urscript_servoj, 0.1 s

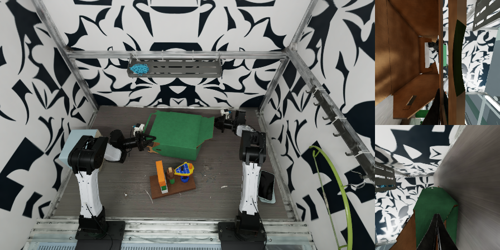R joints -7 148 106 6 -73 55, 579 -207 76, 34 92 -18, -7 -16 -98, 0. L joints -5 126 52 74 72 -90, 412 113 126, 23 -97 0, 1 0 100, 2. Camera -114 -63 914, 62 0 -78, 1 -100 1
servoj([-0.1137, 2.5889, 1.8432, 0.1122, -1.2722, 0.9654]) # right
rq_move(255) # right
servoj([-0.0799, 2.2000, 0.9126, 1.2932, 1.2624, -1.5757]) # left
rq_move(248) # left

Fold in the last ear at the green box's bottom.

servoj([-0.1126, 2.5955, 1.8633, 0.0807, -1.2660, 0.9533]) # right
servoj([-0.0840, 2.2019, 0.9178, 1.2856, 1.2807, -1.5807]) # left
rq_move(255) # left
